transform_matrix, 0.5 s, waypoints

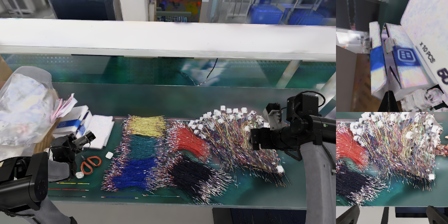R 276 -355 303, 46 -1 -89, -1 -100 1, 92. L 419 453 99, 90 34 -28, -20 -26 -94, 0. Camera -70 -17 820, 68 0 -74, 2 -100 2
right matrix: 0.886 -0.015 0.463 0.276 -0.009 -1.000 -0.013 -0.355 0.463 0.007 -0.886 0.303; gripper: 0.092
left matrix: 0.398 -0.200 0.895 0.419 -0.903 -0.261 0.343 0.453 0.165 -0.944 -0.285 0.099; gripper: 0.000

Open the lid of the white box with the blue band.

left matrix: 0.461 -0.167 0.871 0.433 -0.885 -0.150 0.440 0.477 0.057 -0.974 -0.217 0.114
